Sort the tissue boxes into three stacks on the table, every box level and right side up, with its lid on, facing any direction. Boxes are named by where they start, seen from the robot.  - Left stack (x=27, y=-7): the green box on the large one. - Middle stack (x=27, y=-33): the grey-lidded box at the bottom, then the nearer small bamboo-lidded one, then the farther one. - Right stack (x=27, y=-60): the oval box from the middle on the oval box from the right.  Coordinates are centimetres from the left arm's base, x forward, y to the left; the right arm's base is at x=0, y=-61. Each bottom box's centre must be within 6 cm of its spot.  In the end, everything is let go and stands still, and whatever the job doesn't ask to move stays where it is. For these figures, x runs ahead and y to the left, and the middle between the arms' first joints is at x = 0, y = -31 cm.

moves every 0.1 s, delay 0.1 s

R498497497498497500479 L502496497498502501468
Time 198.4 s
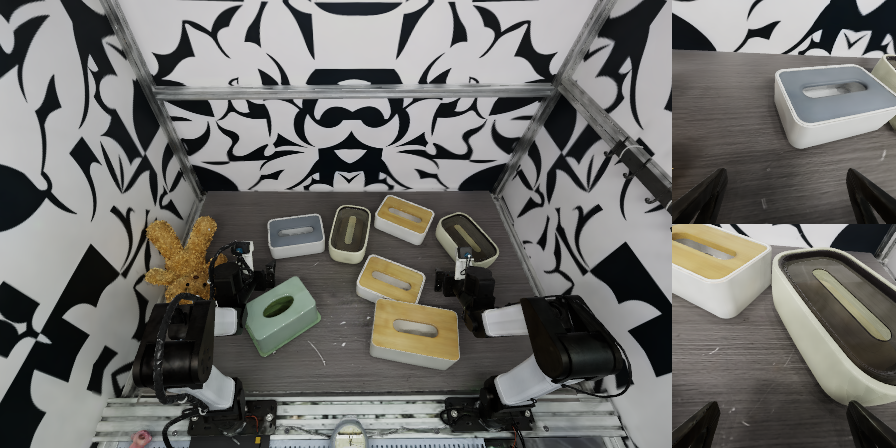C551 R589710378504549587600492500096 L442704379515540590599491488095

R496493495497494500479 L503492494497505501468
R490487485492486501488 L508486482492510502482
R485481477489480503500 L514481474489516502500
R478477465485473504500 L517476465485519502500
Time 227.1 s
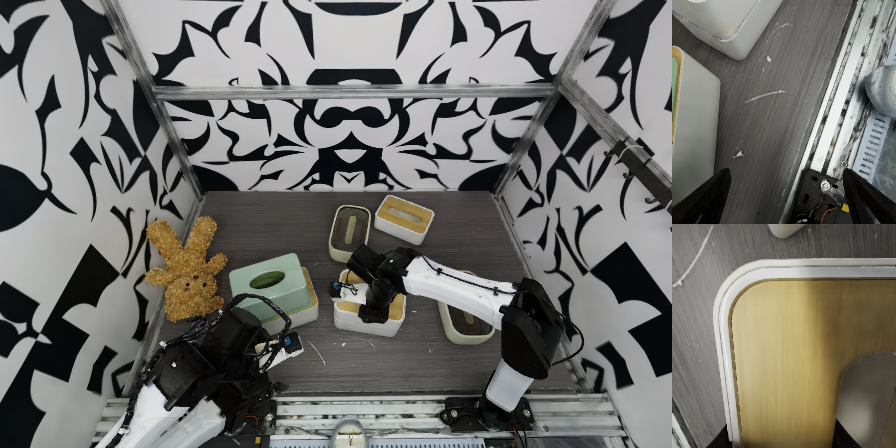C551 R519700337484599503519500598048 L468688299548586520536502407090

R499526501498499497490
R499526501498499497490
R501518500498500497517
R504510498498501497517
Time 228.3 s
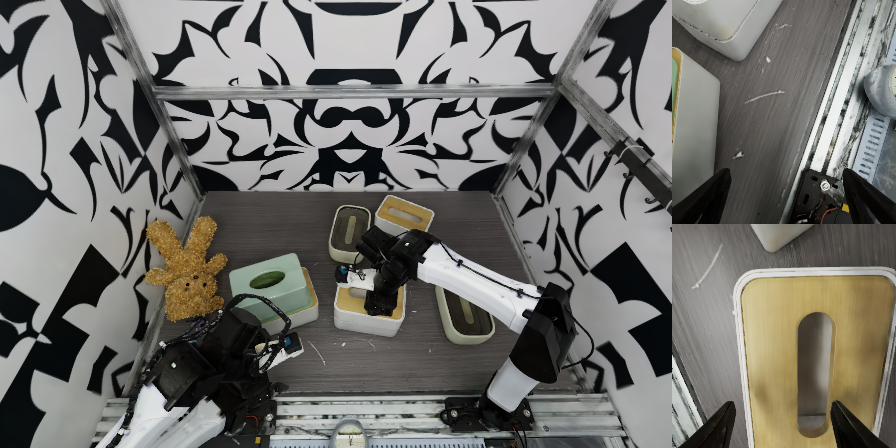C551 R523686341480598505522500598072 L468688299548585520535502406090

R531508573497504510500
R531513577496504511500
R530518578498503513500
R529519579502503514500
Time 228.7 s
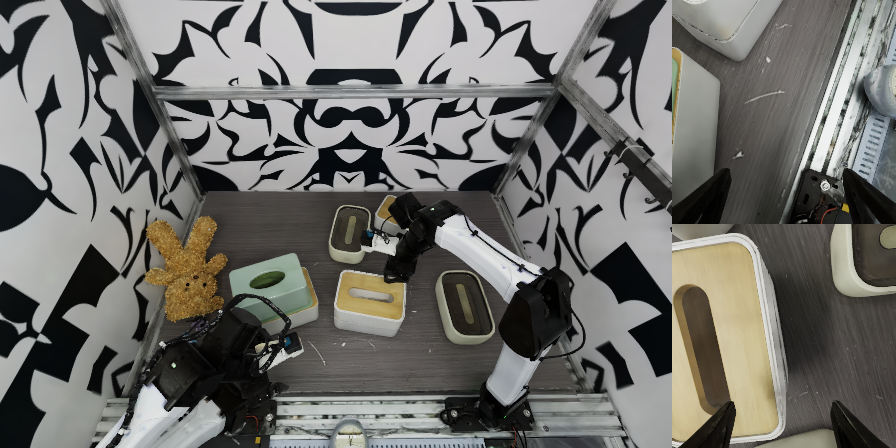C551 R536686365472596505533505594072 L468688299548585520535502406090

R529525578505503513500
R530529579507503512500
R530533580508504512500
R530535580508504512500
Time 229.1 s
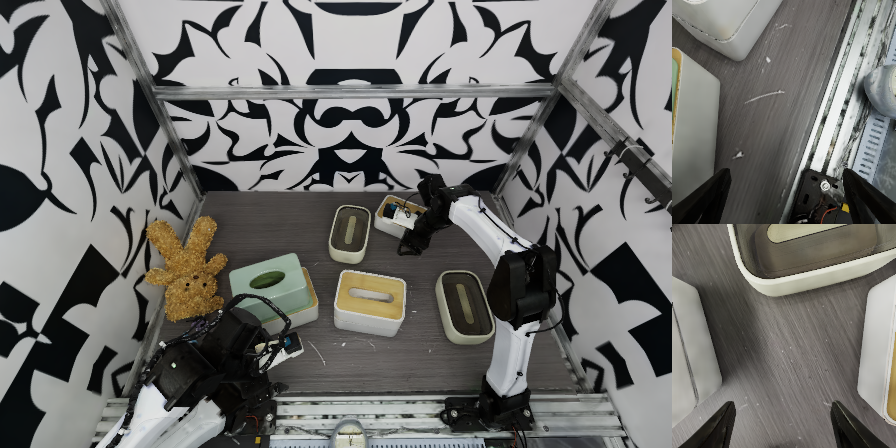C551 R549692390461591512542505591072 L468688299548585520535502406090

R527534574507504512500
R523533567506504511500
R510517547506502508500
R500503531506500506500
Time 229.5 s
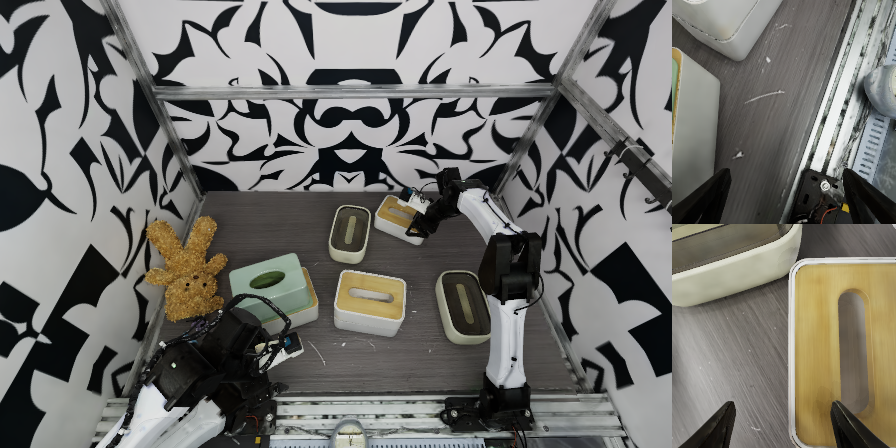C551 R560701413453586523549503587072 L468688299548585520535502406090

R495497515504499504500
R493500509502499503500
R494508504
R495511503
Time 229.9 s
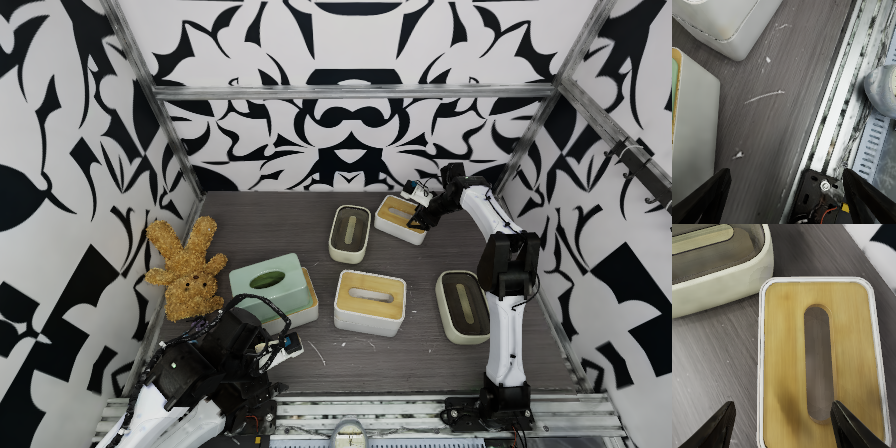C551 R561698418451583528549500587072 L468688299548585520535502406090

R495511503
R496511503
R496511502
R496511501
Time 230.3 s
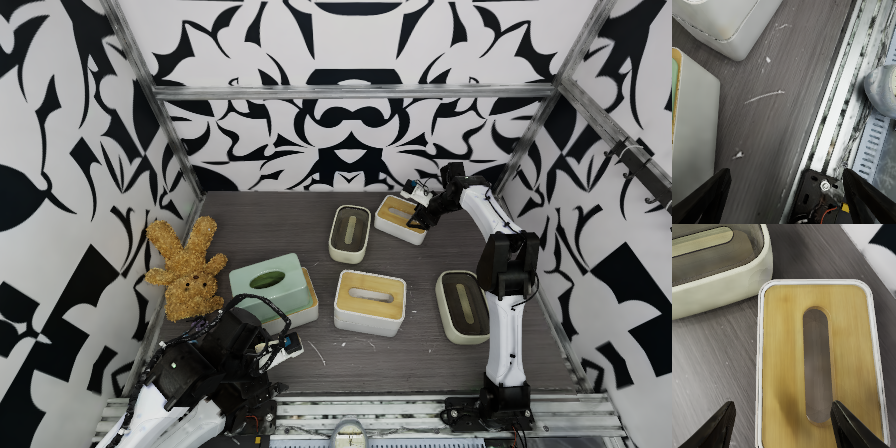C551 R560699419450582528549500587072 L468688299548585520535502406090

R497507500
R498502500
R499498501
R500498501
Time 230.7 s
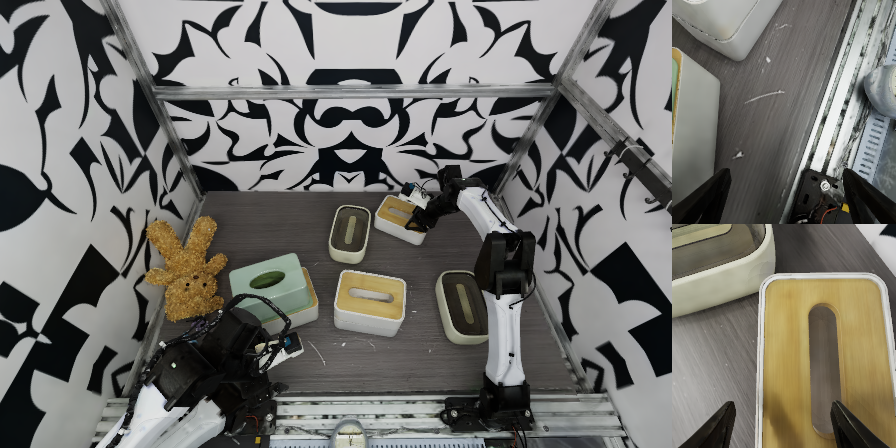C551 R560701418450583526549502587072 L468688299548585520535502406090

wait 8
R493505503501499499500
R486512505502498498500
R483519508502498498500
R483527509
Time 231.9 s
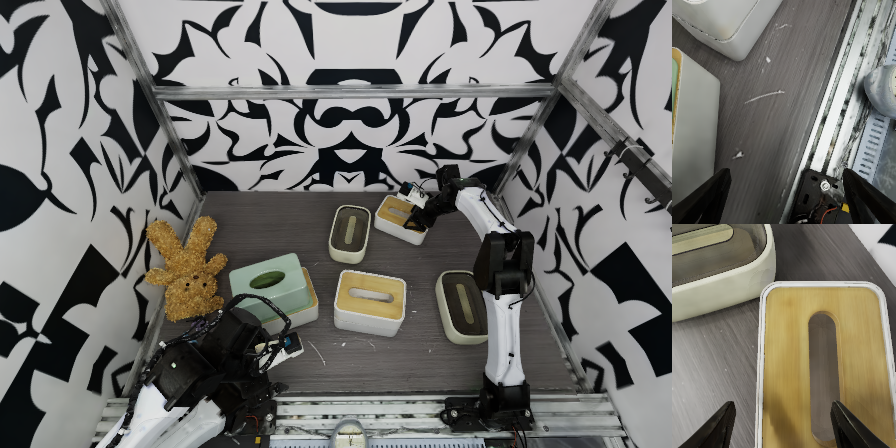C551 R557701419449582527547500588072 L468688299548585520535502406090

R488533509
R492534510499502497500
R494529509500502497500
R494525509500502497500
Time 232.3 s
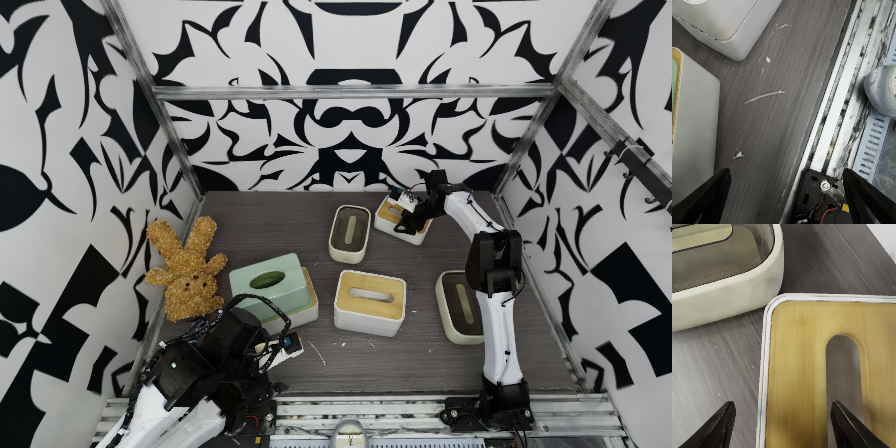C551 R551709421449582526546501589072 L468688299548585520535502406090

R497519506500502498500
R502516505498503499500
R505512504499502499500
R506510503
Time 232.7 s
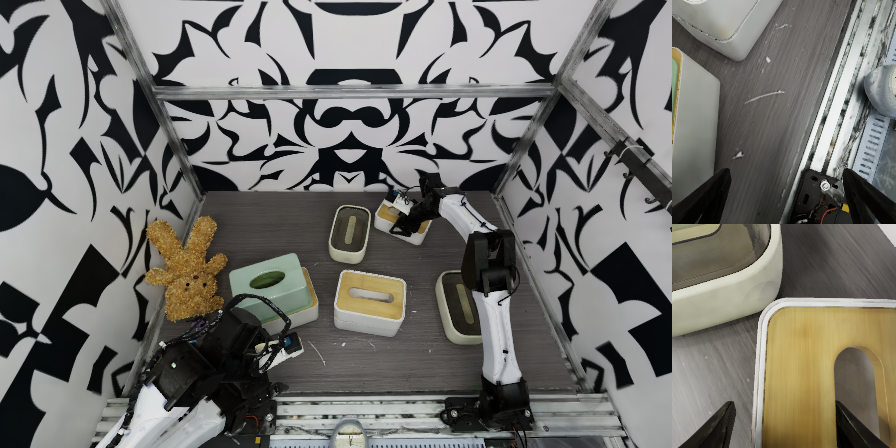C551 R549712422448582526546501589072 L468688299548585520535502406090

R506509502
R506509502
R506509501499502499494
R505508501499501499494
R503507500
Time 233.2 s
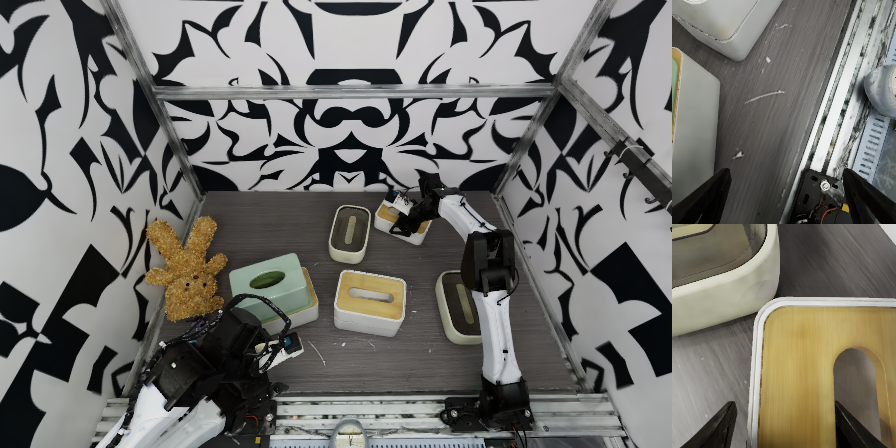C551 R549713423448582526547501588069 L468688299548585520535502406090

R504506499
R503504499
R503501500
R505494500500501499464
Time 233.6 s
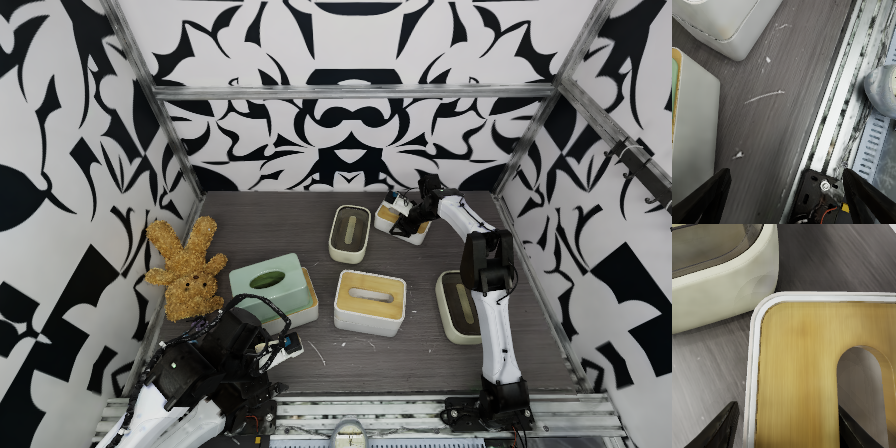C551 R549714423449582526547501588067 L468688299548585520535502406090

R506487499501501499464
R504463500505500500481
R502439500508500501483
R505430488509499501483
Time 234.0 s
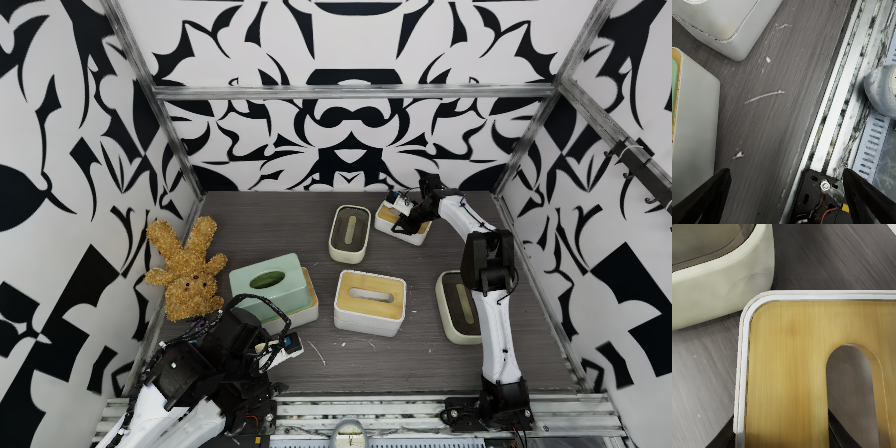C551 R550714423450582526547501588049 L468688299548585520535502406090

R508422477510498502483
R501418457511496502490
R493419443512493503490
R482425432509490502490
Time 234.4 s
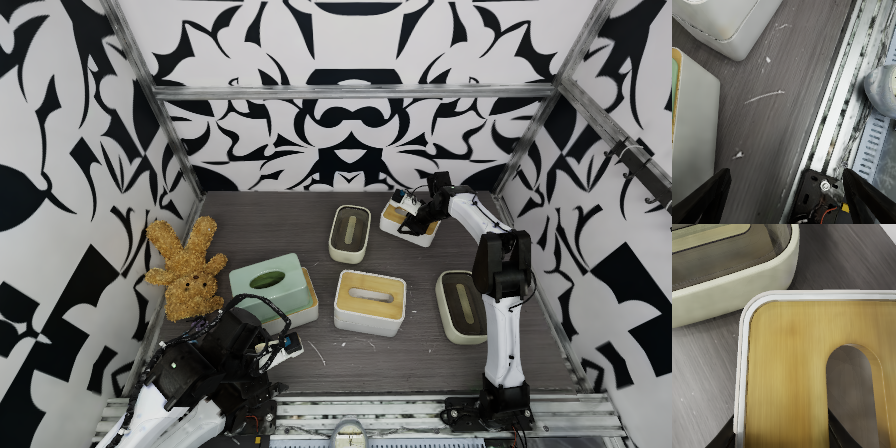C551 R553703412450583525548502588049 L468688299548585520535502406090

R474429430507488502490
R463434431506486503490
R459440428504486503490
R460446427504487502490
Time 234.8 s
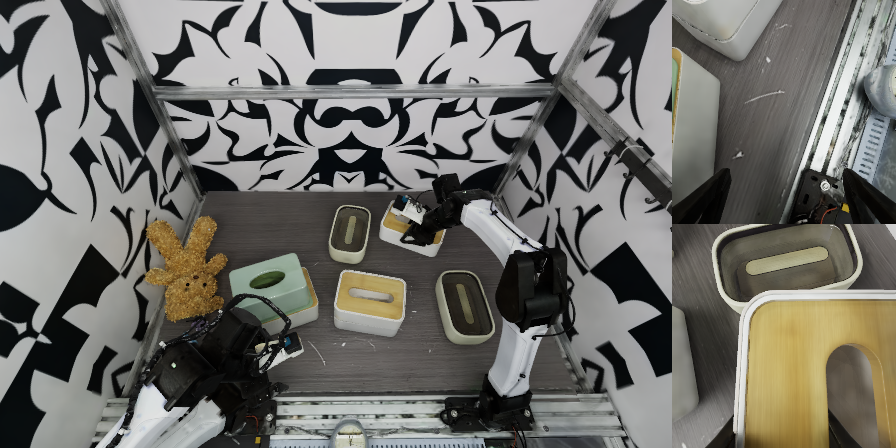C551 R548687391448583522540501592049 L468688299548585520535502406090

R462449428503488501490
R460456430505490502490
R459463433507493503490
R459475431506495504490
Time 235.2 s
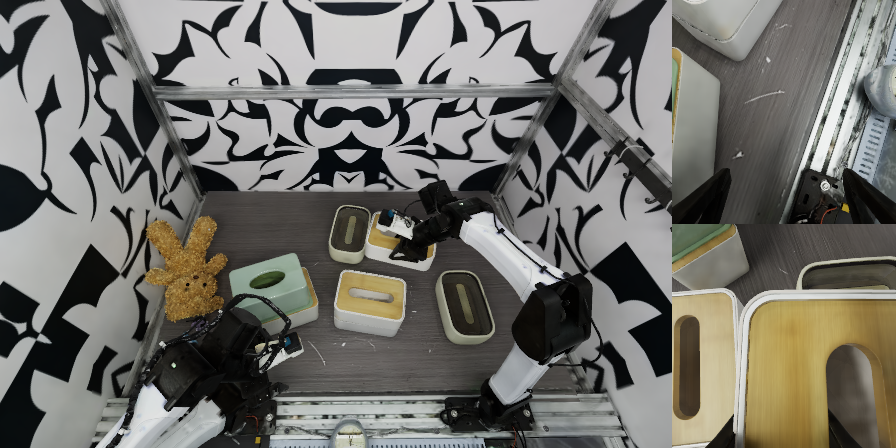C551 R535677369446583515527500596049 L468688299548585520535502406090

R459482434507497505490
R462487443507498506490
R465489451507500507490
R474494472508501507490
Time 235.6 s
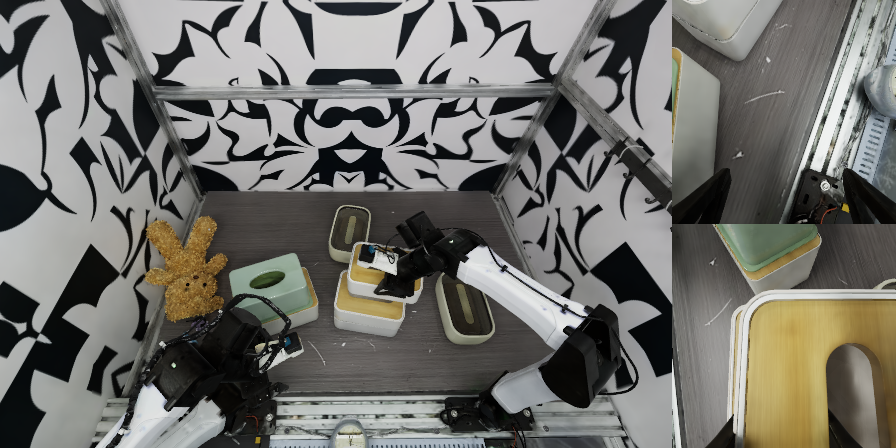C551 R523678344446584509519501598049 L468688299548585520535502406090

R481498488508501508490
R488500501508502507490
R490500506508501507490
R491500505505500505490
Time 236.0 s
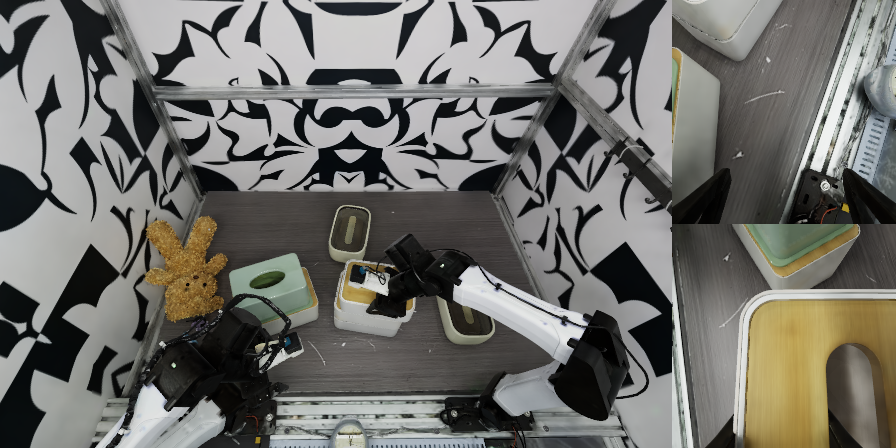C551 R519684337446584510520501598049 L468688299548585520535502406090

R493507500500499502490
R496506498
R497505498
R498505497
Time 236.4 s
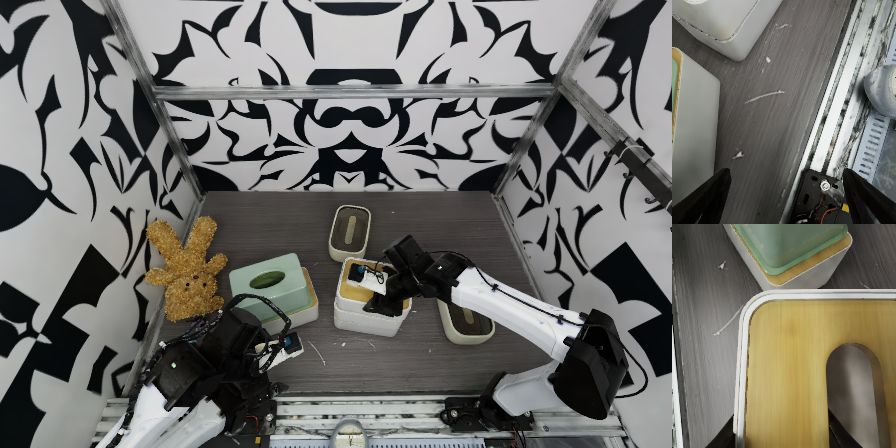C551 R518685339444582511520501598049 L468688299548585520535502406090

R498505497
R498505497
R498505497
R499505497
R499505497
R501499498501499500517
R504492499502500501517
R510483496502500501514
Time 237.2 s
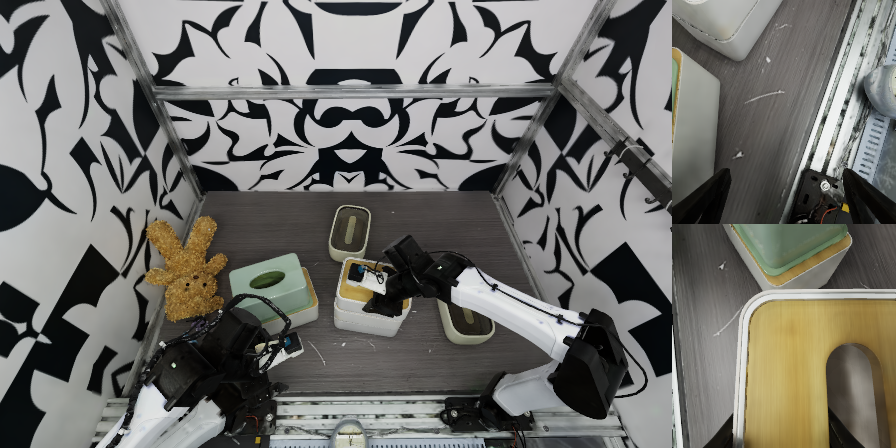C551 R517685339444582511520501598057 L468688299548585520535502406090

R515473493502498502500
R525459489502498501500
R531445486502497502500
R527445493503503503510
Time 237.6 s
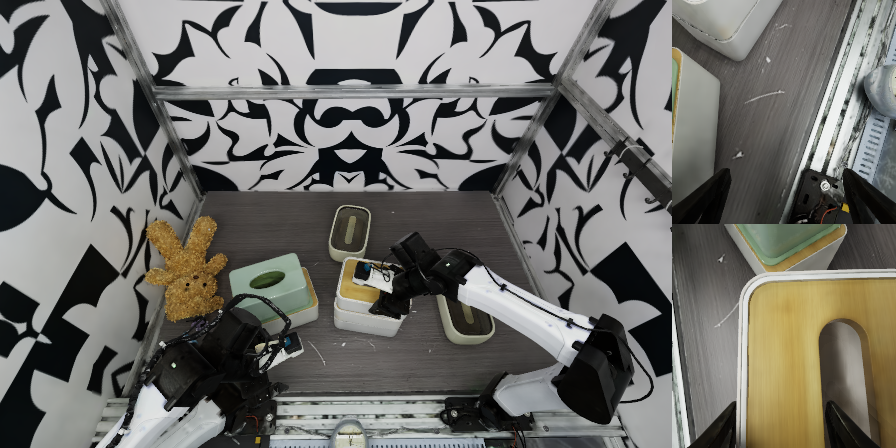C551 R523681339446583512522501598064 L468688299548585520535502406090

R524454500502508503510
R511473525500521503506
R500484548498533505500
R495490567496544507500
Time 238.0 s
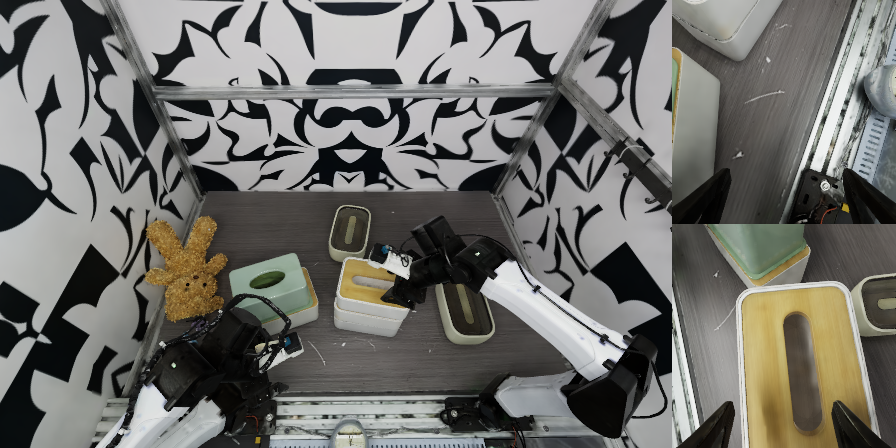C551 R528669343445582520533500594074 L468688299548585520535502406090

R494491578495551510500
R495492581495555512500
R494492582496557513500
R490507577501556507500
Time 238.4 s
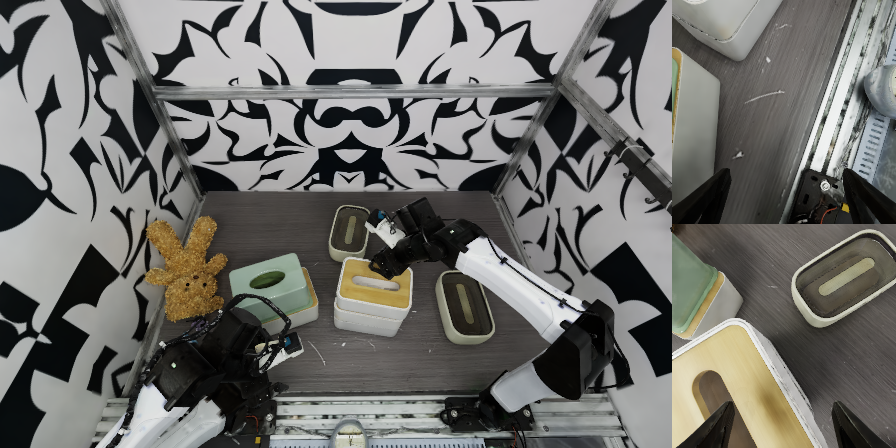C551 R526672365456583535572509568074 L468688299548585520535502406090

R488521574504556501500
R492535565505554494500
R493540558505552491500
R493534553506546492500
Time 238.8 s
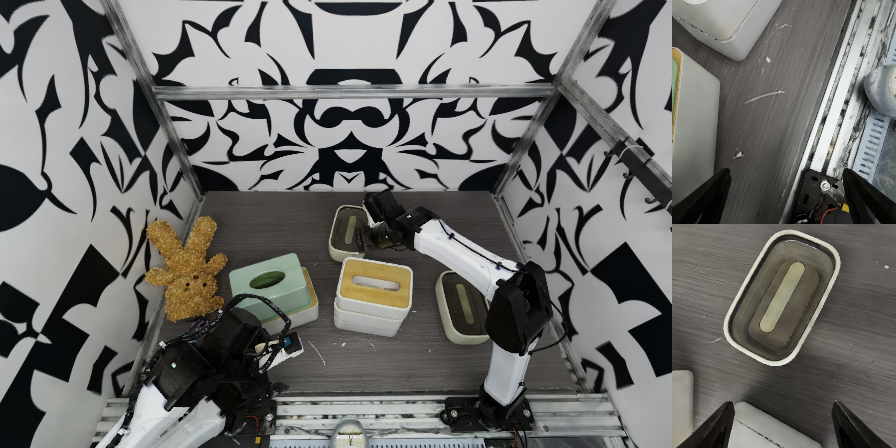C551 R522685387482585549597508523074 L468688299548585520535502406090

R494527549507540494500
R499517535507528496500
R503510523505518497500
R506500509503510497500
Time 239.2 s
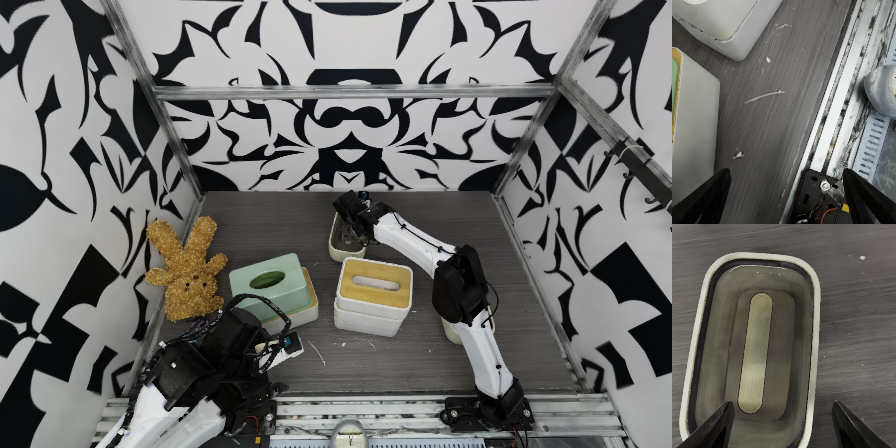C551 R518699402505584553599502488074 L468688299548585520535502406090

R504492505504506498500
R504489502504503498500
R504490501503502498500
R503490501503502498500
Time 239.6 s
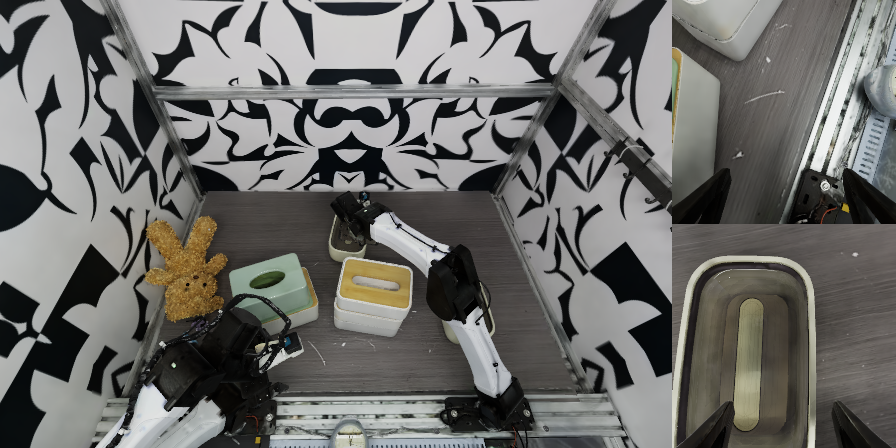C551 R518701404508584554599501483074 L468688299548585520535502406090

R503490500503502498500
R502491501502501498500
R500491500
R499492500
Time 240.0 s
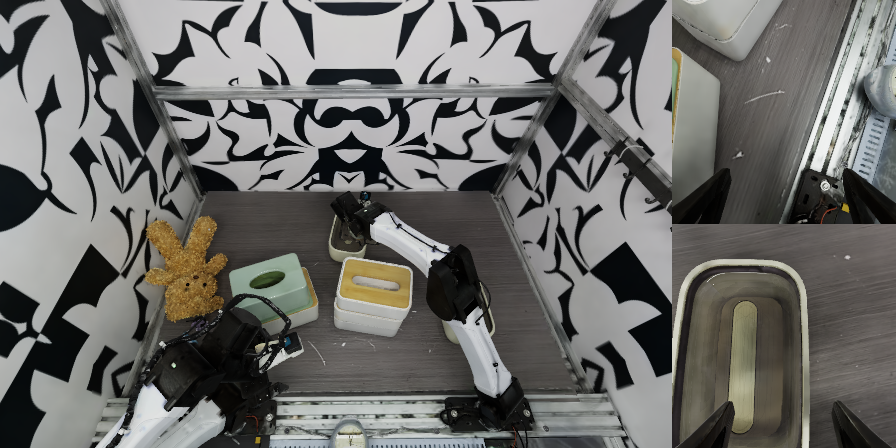C551 R520700404511583554598499481074 L468688299548585520535502406090

R499496499
R498498499
R498498499
R498498499
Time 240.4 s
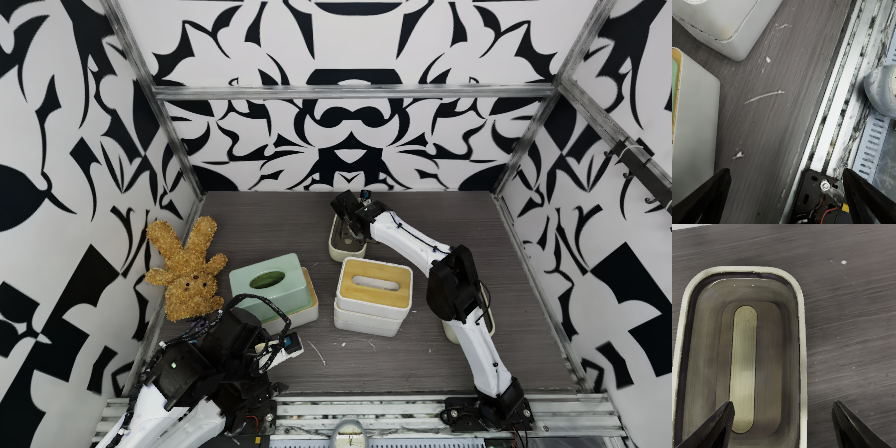C551 R520699404511583555598499481074 L468688299548585520535502406090

R498498499
R498498500
R499498500
R499498500
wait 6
R500510506500499501500
R501522512499497501500
R501526519500497502500
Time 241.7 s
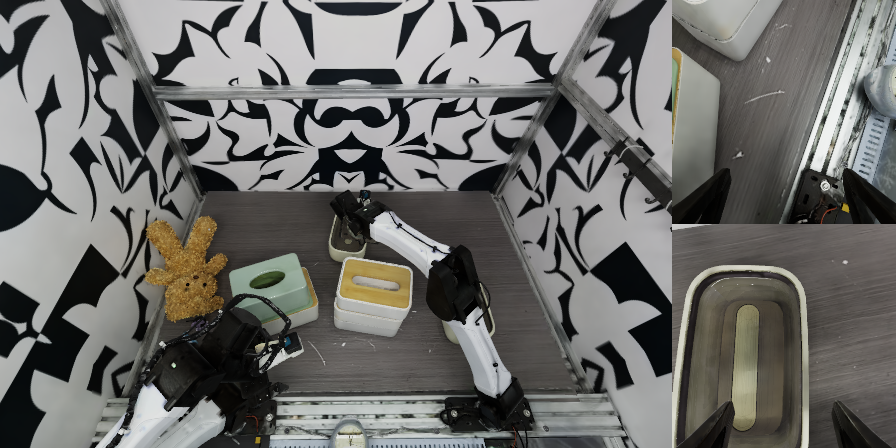C551 R519699404511582556598500482074 L468688299548585520535502406090

R502531522500498502500
R506540523
R508546522497500499500
R506545519497499499500
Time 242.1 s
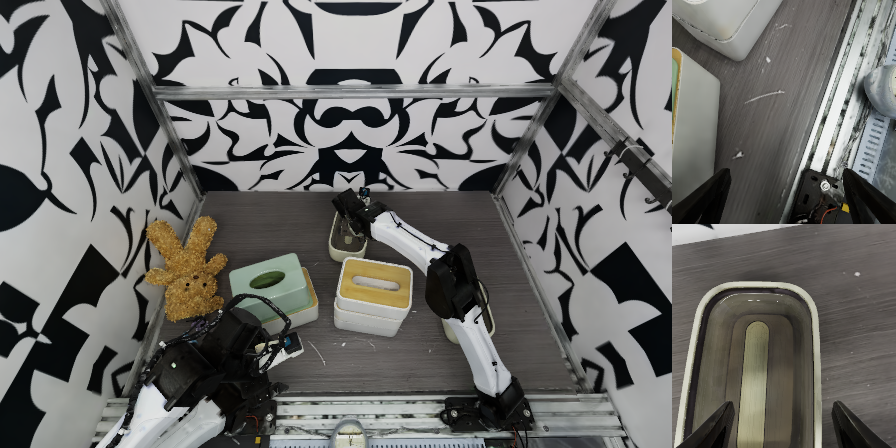C551 R519702409508581558599502484074 L468688299548585520535502406090

R504538517
R504526513498500500500
R505519509499502499500
R504517506
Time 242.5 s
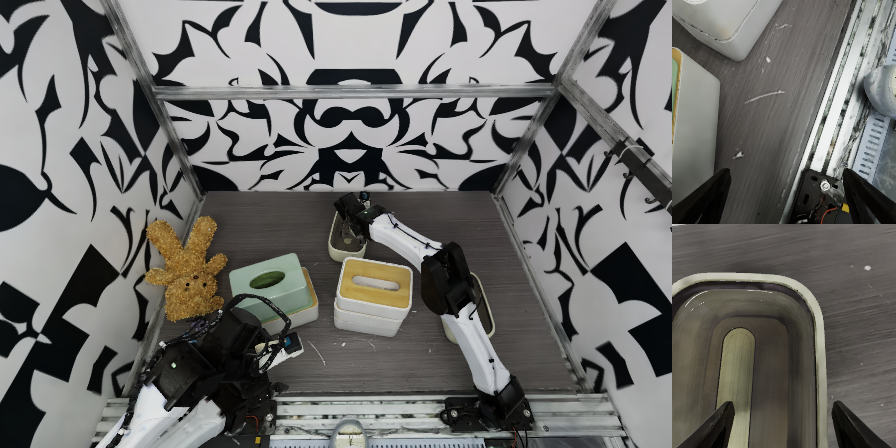C551 R520708413509582557599501484074 L468688299548585520535502406090

R505519503497502499500
R506520502497502498500
R506520502497502498500
R506521502497501498493
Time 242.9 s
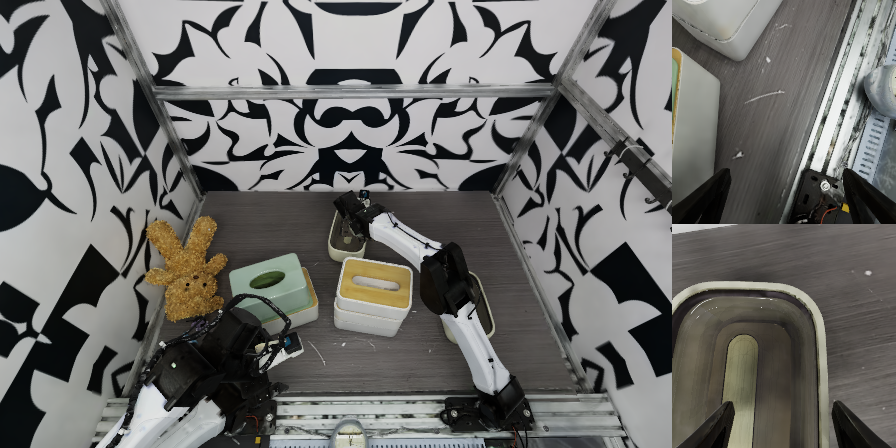C551 R519707414508581558599502483074 L468688299548585520535502406090

R506521502497502498493
R505519501498501499500
R505512501
R502505501
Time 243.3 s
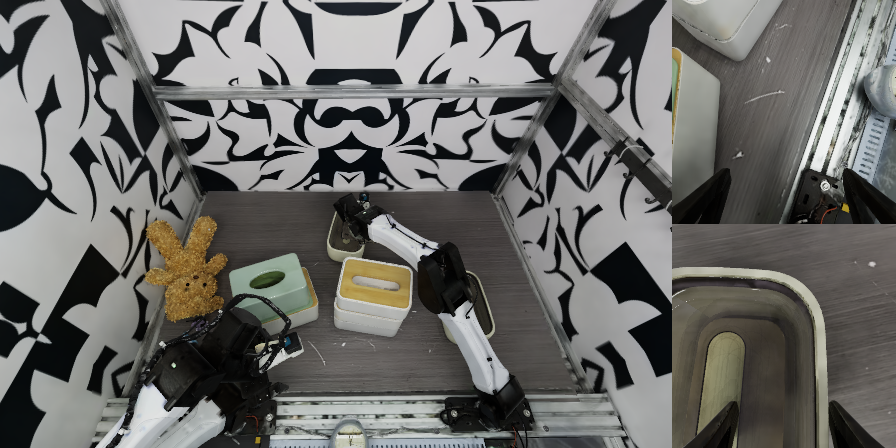C551 R520711414510582556598500483068 L468688299548585520535502406090

hold
R497493499501499501465
R494485498502498502465
R495460500505499504481
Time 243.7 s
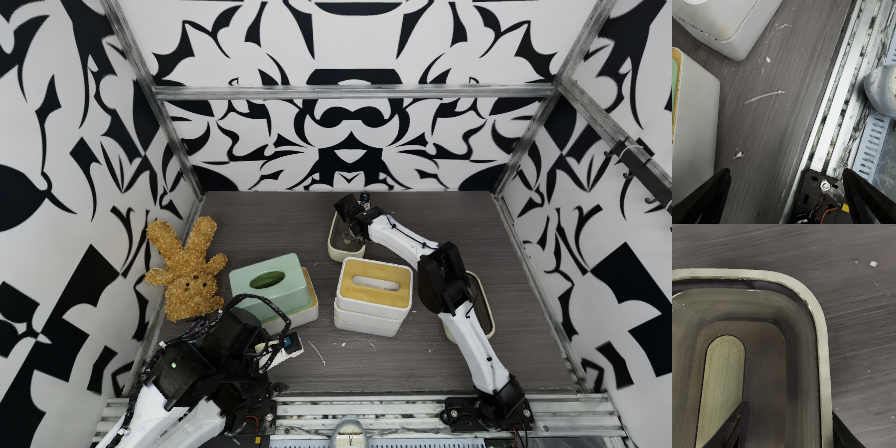C551 R521712414510582556598500482051 L468688299548585520535502406090

R496435501508500506484
R511429498509503506484
R524424494510506507484
R543424484511510507490
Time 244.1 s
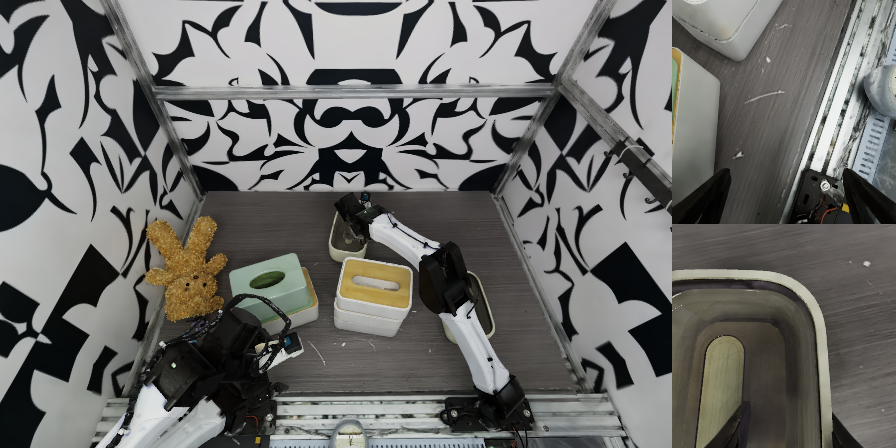C551 R522710413511583555598499482050 L468688299548585520535502406090

R557430479512513507490
R565437474511515506490
R566441474511515505490
R565444471510514503490
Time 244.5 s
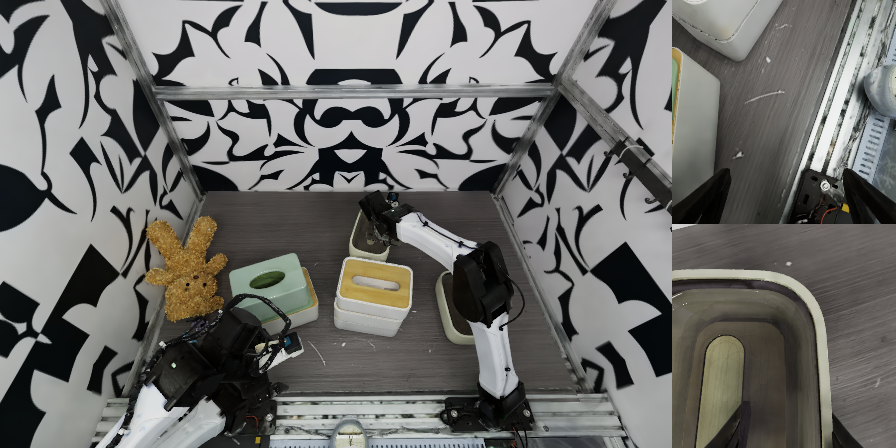C551 R541699402516583553596500471050 L468688299548585520535502406090

R566447466509514502490
R568450465509514501490
R569453465508514501490
R566459466508508501490
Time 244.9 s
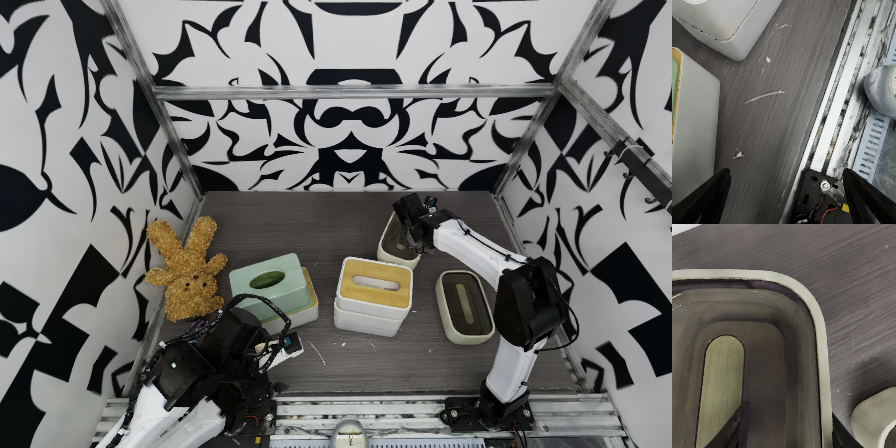C551 R563691390523583551591501457050 L468688299548585520535502406090

R562465467509503501490
R551474461509488500490
R540480459509476500490
R526483456509464499490
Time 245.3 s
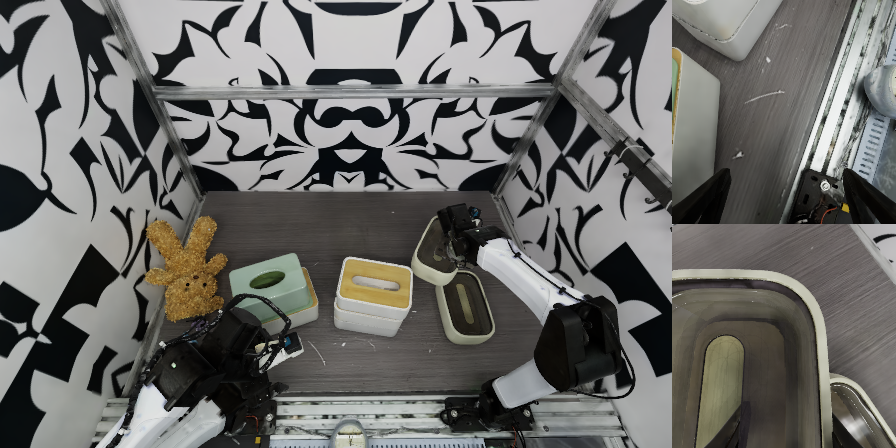C551 R586687375526583550588501453050 L468688299548585520535502406090

R516484456510457498490
R506489458509456499490
R501496458507456499490
R496500477508466498490
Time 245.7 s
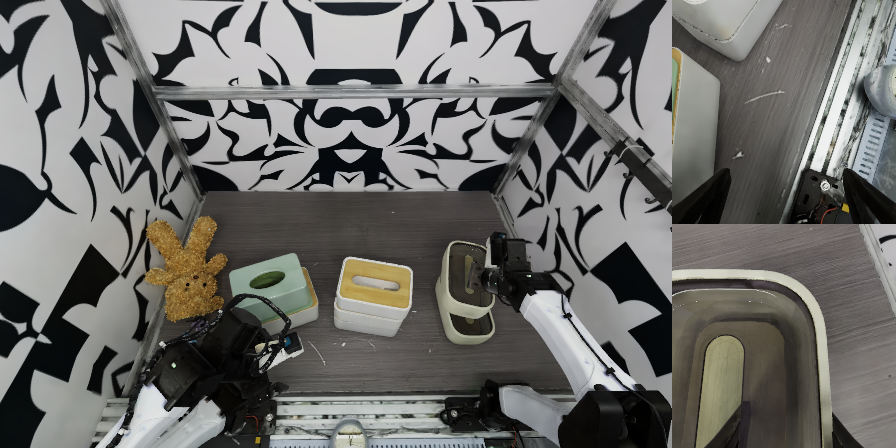C551 R598688357511582556598501480050 L468688299548585520535502406090

R493504492509475498490
R490506504509483499490
R491504510509489501490
R496502509506495501490
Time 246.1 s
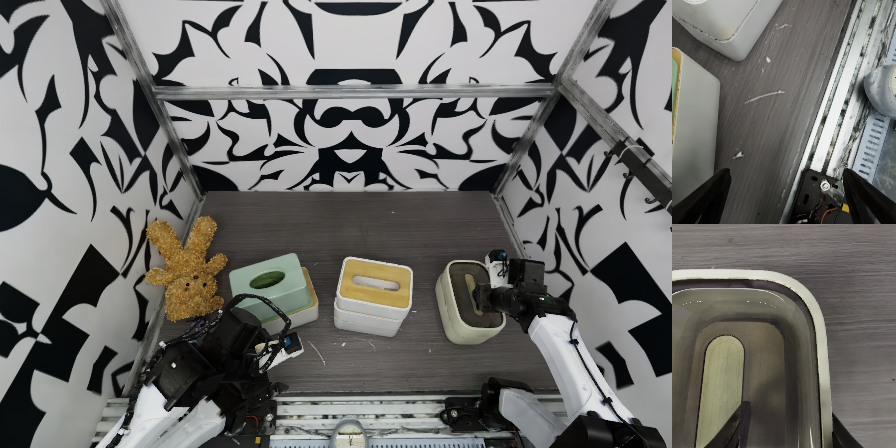C551 R598695350500583556600500499050 L468688299548585520535502406090

R498507503500498501490
R499507501
R499506499
R498505497
